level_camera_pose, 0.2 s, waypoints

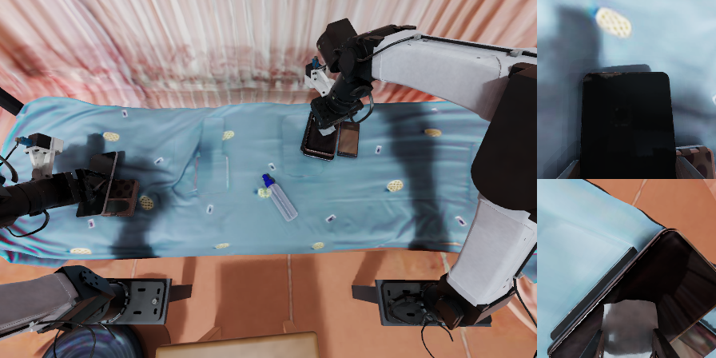R 141 515 366, -9 98 16, 89 1 46, 39. L -413 528 210, 23 79 56, 95 -31 4, 74. Camera 559, 0 93 38, 100 0 0
R535629341491598516589501546039 L397632303523579556595469504074

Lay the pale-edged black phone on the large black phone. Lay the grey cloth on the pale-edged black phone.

R555619331491598516589501546035 L422617310524580556595469504063
